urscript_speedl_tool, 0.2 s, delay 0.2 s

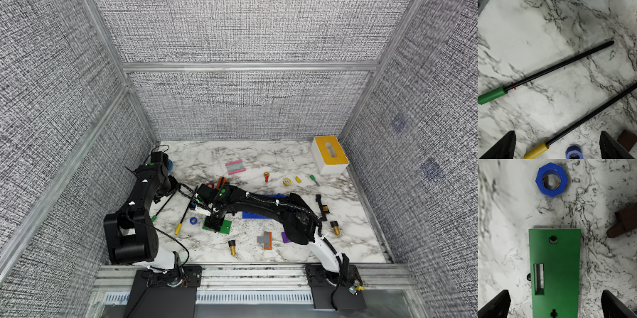R -115 828 347, -26 96 7, 22 -1 98, 79. L -323 768 438, -16 97 19, 77 0 64, 70. Camera 897, -1 77 64, 100 1 0

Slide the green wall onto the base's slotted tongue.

speedl(in_tool([0.001, 0.000, -0.001, 0.00, 0.00, 0.00]), a=5) # right
rq_move(39) # right
speedl(in_tool([0.000, 0.000, 0.000, 0.00, 0.00, 0.00]), a=5) # left
rq_move(64) # left
